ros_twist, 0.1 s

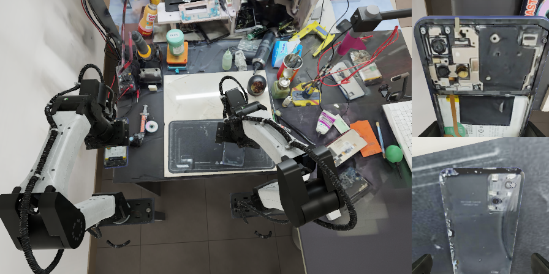R 212 -160 46, 6 1 -100, -20 -98 -2, 94. L 202 225 121, -2 0 -100, 3 -100 0, 74. Camera -44 -47 864, 32 -1 -95, -6 -100 -1

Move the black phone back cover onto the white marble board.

right_twist: {linear: {x: -0.002, y: 0.001, z: -0.005}, angular: {x: 0.00, y: 0.00, z: 0.00}}
right_gripper: {position: 0.094}
left_twist: {linear: {x: 0.000, y: 0.005, z: 0.000}, angular: {x: 0.00, y: 0.00, z: 0.00}}
left_gripper: {position: 0.056}
